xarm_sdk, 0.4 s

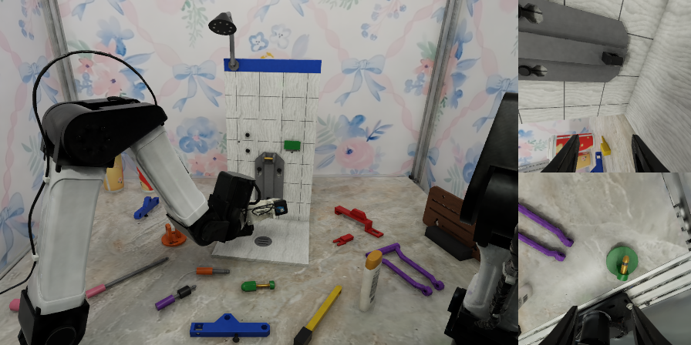R 116 -406 138, 9 -2 -100, -53 -85 -3, 50. L 384 45 86, 94 -10 -32, -33 -15 -93, 49. Camera -317 18 484, 92 -2 -40, -2 -100 1
right.set_servo_cartesian([115.6, -406.0, 137.9, -178.1, -4.6, -32.2])
right.set_gripper_position(460)
left.set_servo_cartesian([384.3, 45.2, 85.8, -109.0, -9.9, -92.8])
left.set_gripper_position(451)

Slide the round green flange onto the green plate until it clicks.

right.set_servo_cartesian([89.2, -426.0, 85.9, -179.7, 0.8, -36.9])
right.set_gripper_position(455)
left.set_servo_cartesian([374.3, 86.4, 82.9, -124.4, -14.9, -85.9])
left.set_gripper_position(454)
